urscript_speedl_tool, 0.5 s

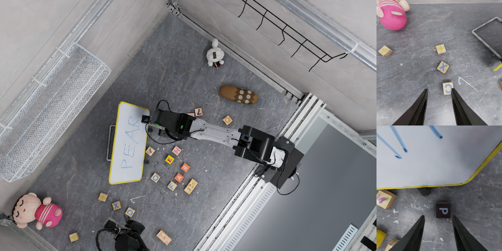R -107 1171 92, -45 89 7, 17 1 99, 51. L -254 1129 -291, -52 76 40, 61 0 80, 45. Camera 1210, 0 100 8, 100 0 0

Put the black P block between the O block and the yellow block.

speedl(in_tool([-0.001, 0.000, 0.001, 0.01, 0.00, 0.00]), a=5) # right
rq_move(114) # right
speedl(in_tool([0.000, 0.000, 0.000, 0.00, 0.00, 0.00]), a=5) # left
rq_move(134) # left
